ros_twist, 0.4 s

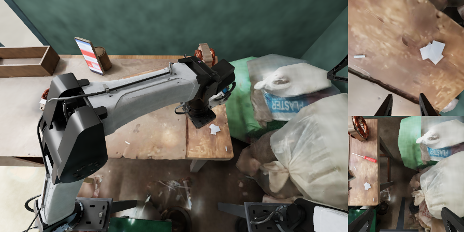R 276 -353 303, 47 0 -88, -1 -100 -1, 95. L 292 -65 51, 7 -12 -99, -85 -53 0, 38. Camera 53 6 543, 46 2 -89, 2 -100 -1

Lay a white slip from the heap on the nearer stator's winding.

right_twist: {linear: {x: 0.000, y: 0.000, z: 0.000}, angular: {x: 0.00, y: 0.00, z: 0.00}}
right_gripper: {position: 0.095}
left_twist: {linear: {x: -0.015, y: -0.099, z: -0.023}, angular: {x: -0.04, y: -0.01, z: -0.25}}
left_gripper: {position: 0.039}
